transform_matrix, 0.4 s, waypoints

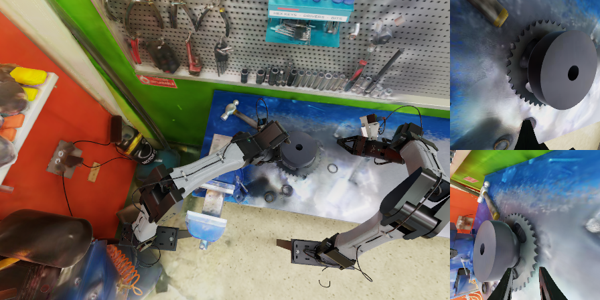R 389 -370 96, 40 71 -57, 22 -68 -69, 30. L 316 -118 116, 24 -42 -87, 8 -89 45, 0. Camera 48 -1 890, 33 7 -94, 9 -100 -4
right matrix: 0.888 0.221 0.404 0.389 -0.154 -0.685 0.712 -0.370 0.434 -0.695 -0.574 0.096; gripper: 0.030
left matrix: 0.968 0.079 0.240 0.316 0.177 -0.889 -0.422 -0.118 0.180 0.451 -0.874 0.116; gripper: 0.000

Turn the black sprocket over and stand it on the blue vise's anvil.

right matrix: 0.880 0.253 0.403 0.384 -0.151 -0.655 0.740 -0.363 0.451 -0.712 -0.538 0.097; gripper: 0.029
left matrix: 0.970 0.084 0.227 0.312 0.177 -0.887 -0.427 -0.121 0.166 0.454 -0.875 0.111
